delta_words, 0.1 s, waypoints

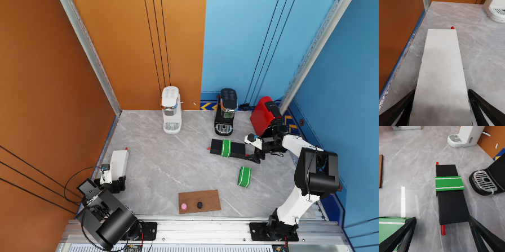R 308 784 488, -72 64 26, 28 -7 96, 94. L -389 845 355, -5 62 78, 100 -1 7, 94. Camera 877, 0 76 64, 100 0 0

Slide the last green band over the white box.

R left 7 up 7 near 50 tipnear 4 cw 1 open 1 L left 2 down 4 away 1 tipaway 1 open 1
